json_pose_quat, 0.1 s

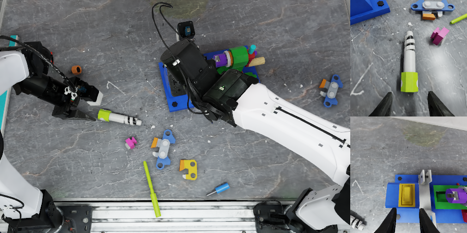R 345 -27 170, 69 16 -71, 22 -97 0, 32. L 282 216 49, -14 -66 -73, -98 20 0, 50. Camera 3 6 815, 32 -1 -95, -1 -100 1
{"right": {"position": [0.345, -0.027, 0.170], "rotation": [0.041, -0.919, -0.105, -0.378], "gripper": 0.032}, "left": {"position": [0.282, 0.216, 0.049], "rotation": [0.284, 0.589, -0.721, 0.229], "gripper": 0.050}}

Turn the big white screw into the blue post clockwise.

{"right": {"position": [0.346, -0.028, 0.173], "rotation": [0.040, -0.918, -0.102, -0.382]}, "left": {"position": [0.282, 0.215, 0.048], "rotation": [0.284, 0.586, -0.724, 0.228]}}
